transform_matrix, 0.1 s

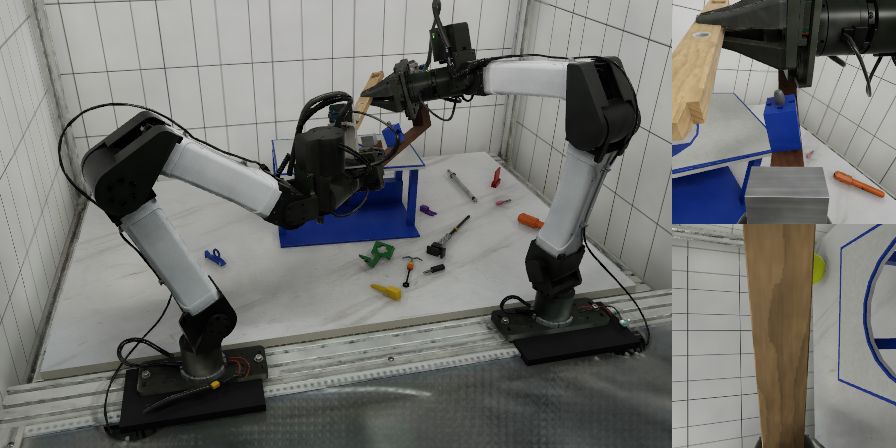R 364 -59 320, 48 84 -27, 0 -31 -95, 12. L 197 -24 268, 75 -66 0, -63 -72 27, 24. Camera -759 259 685, 85 -19 -49, -22 -98 0
right matrix: 0.880 0.000 0.475 0.364 -0.452 -0.308 0.837 -0.059 0.146 -0.951 -0.271 0.320; gripper: 0.012
left matrix: 0.176 -0.635 0.752 0.197 0.205 -0.724 -0.659 -0.024 0.963 0.271 0.003 0.268; gripper: 0.024

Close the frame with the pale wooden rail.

right matrix: 0.858 -0.004 0.513 0.353 -0.489 -0.309 0.816 -0.070 0.155 -0.951 -0.267 0.322; gripper: 0.000
left matrix: 0.149 -0.509 0.848 0.216 0.224 -0.818 -0.530 -0.002 0.963 0.269 -0.008 0.266; gripper: 0.000
